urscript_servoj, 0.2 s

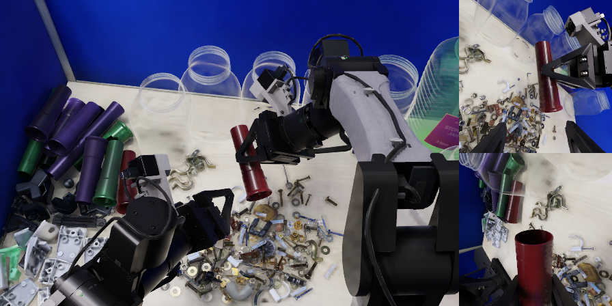R joints 10 106 84 -64 -43 -14, 331 10 144, -6 69 -72, 39 -65 -65, 31. L joints -30 26 19 -18 -4 -54, 229 56 165, 82 -38 -43, 5 -70 71, 63. Camera -86 -17 811, 53 8 -85, 14 -99 0
servoj([0.1674, 1.8455, 1.4665, -1.1188, -0.7470, -0.2361]) # right
rq_move(170) # right
servoj([-0.5278, 0.4573, 0.3393, -0.3213, -0.0760, -0.9457]) # left
rq_move(80) # left

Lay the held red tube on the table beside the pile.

servoj([0.1783, 1.7681, 1.4514, -1.0833, -0.8118, -0.1770]) # right
rq_move(255) # right
servoj([-0.5999, 0.4168, 0.3274, -0.2791, -0.1875, -1.0380]) # left
